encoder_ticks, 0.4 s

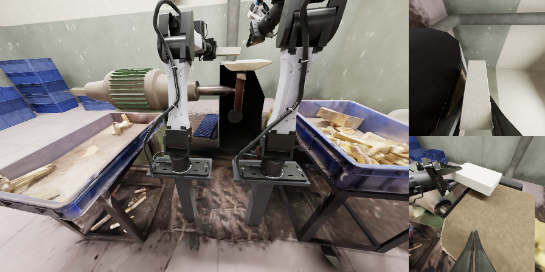R joints -7 96 112 -55 -31 -22, 443 -111 724, 72 45 -53, 52 -85 -1, 0. L joints -4 112 102 3 23 -89, 595 48 703, 89 -44 -11, 11 -3 99, 36. Camera -321 11 703, 83 13 -54, 11 -99 -6
1969,3144,3326,1423,1691,1802,0,2008,3326,3207,2086,2315,1037,36

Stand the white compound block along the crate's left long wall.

1969,3144,3326,1423,1691,1802,0,2010,3290,3213,2096,2326,1024,0
